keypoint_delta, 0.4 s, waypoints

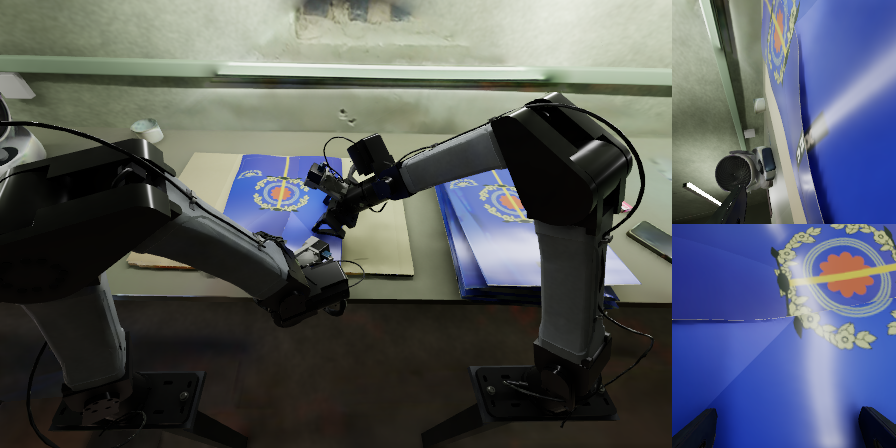R -28 503 472, -72 67 18, 24 0 97, 92. L -145 478 361, -42 25 87, 10 97 -23, 51. Camera 536, 1 75 66, 100 -1 0

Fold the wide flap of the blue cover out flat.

R500505499503504502506504501 L493494493505457515507548490
